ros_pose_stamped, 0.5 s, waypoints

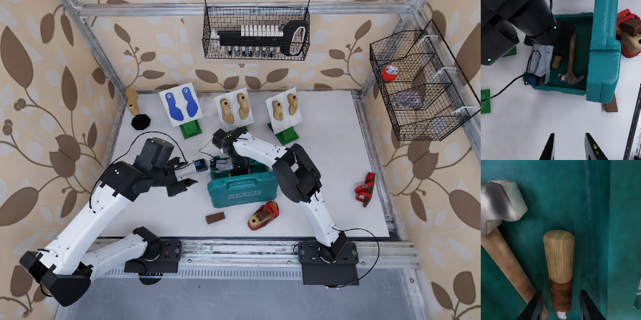R 295 -9 33, -1 -10 -100, 100 -4 -1, 34. L 191 143 229, 32 -48 -82, -94 -28 -20, 27. Camera -122 -27 947, 47 3 -88, 1 -100 -2
right_pose: {position: {x: 0.2947, y: -0.0092, z: 0.0326}, orientation: {x: 0.719, y: 0.693, z: -0.039, w: 0.030}}
right_gripper: {position: 0.0338}
left_pose: {position: {x: 0.1915, y: 0.1432, z: 0.2293}, orientation: {x: 0.747, y: -0.593, z: 0.286, w: 0.093}}
left_gripper: {position: 0.0267}

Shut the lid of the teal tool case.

right_pose: {position: {x: 0.3042, y: -0.0495, z: 0.1325}, orientation: {x: 0.768, y: 0.636, z: -0.013, w: -0.068}}
right_gripper: {position: 0.0347}
left_pose: {position: {x: 0.1691, y: 0.1083, z: 0.3042}, orientation: {x: 0.662, y: -0.624, z: 0.414, w: -0.003}}
left_gripper: {position: 0.0268}
